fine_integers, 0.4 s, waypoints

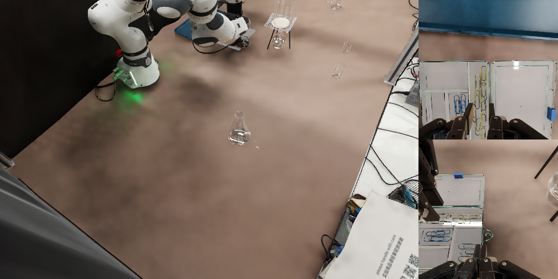R 286 -106 23, -1 65 -76, 100 1 0, 3. L 208 -38 38, 0 1 -100, 0 100 1, 24. Camera 845 -1142 900, -36 44 -82, 83 55 -7
28639,-10553,2337,-18064,-18204,-6601,259,20847,-3805,3820,31,31372,134,2405

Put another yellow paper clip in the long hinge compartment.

28634,-10551,2331,-18129,-18131,-6615,0,20825,-3717,3812,-21,31375,75,2435
